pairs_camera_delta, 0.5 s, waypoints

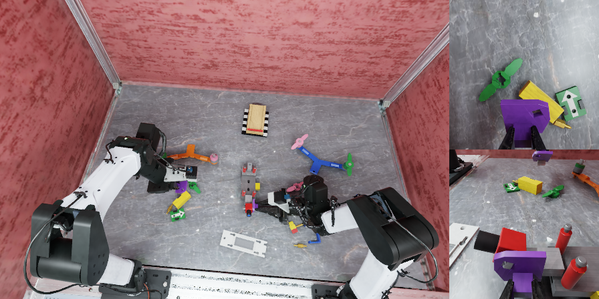R 112 186 798, -96 6 26, 7 -89 45, 15. L -155 112 775, 37 47 80, -4 87 -49, 15. Camera 827, 1 -47 -88

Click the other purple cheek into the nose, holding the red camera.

R: position x=+0 y=+0 z=+0 grip=-15 | L: position x=+82 y=+0 z=-14 rotation rx=+3.0 ry=+34.4 rz=-17.6 grip=-15
